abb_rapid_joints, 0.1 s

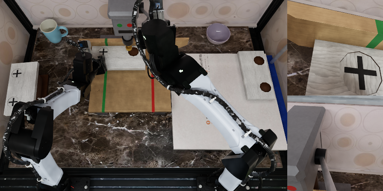R joints 42 104 111 -25 34 9, 460 -38 410, 96 8 -26, 9 -100 3, 32. L joints -14 109 62 15 -7 -20, 510 198 119, 85 -8 -52, 5 -97 23, 60. Camera -6 -15 942, 39 1 -92, 0 -100 -1
T_ROB_R: MoveAbsJ [41.8,104.2,110.6,-24.9,34.3,9.0], vmax, fine, tool0;
T_ROB_R: g_MoveTo 31.8;
T_ROB_L: MoveAbsJ [-13.7,109.0,61.6,15.4,-7.4,-20.2], vmax, fine, tool0;
T_ROB_L: g_MoveTo 60.4;

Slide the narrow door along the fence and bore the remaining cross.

T_ROB_R: g_MoveTo 0.0;
T_ROB_L: MoveAbsJ [-20.8,111.8,65.3,13.6,-11.2,-23.8], vmax, fine, tool0;
T_ROB_L: g_MoveTo 59.6;
